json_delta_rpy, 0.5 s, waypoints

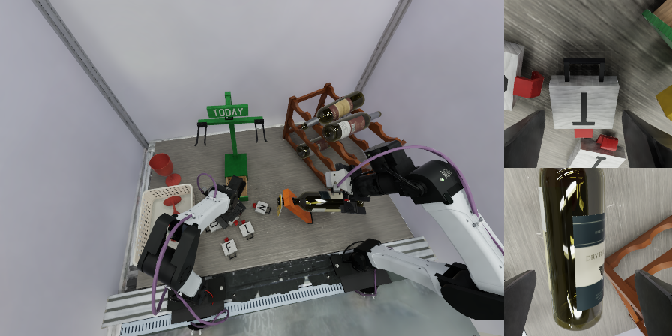R 186 -210 263, 32 47 -82, 95 -18 26, 87. L 247 153 18, 19 14 -97, 59 -81 0, 66. Camera -27 107 824, 53 -8 -84, -17 -99 -1

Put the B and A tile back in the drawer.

{"right": {"position": {"x": -0.1, "y": 0.1, "z": 0.0}, "rotation": {"roll": 0.0, "pitch": 0.1, "yaw": 0.0}, "grip": 1.00}, "left": {"position": {"x": -0.6, "y": 1.5, "z": 32.4}, "rotation": {"roll": 0.1, "pitch": 0.2, "yaw": -1.2}, "grip": 0.75}}
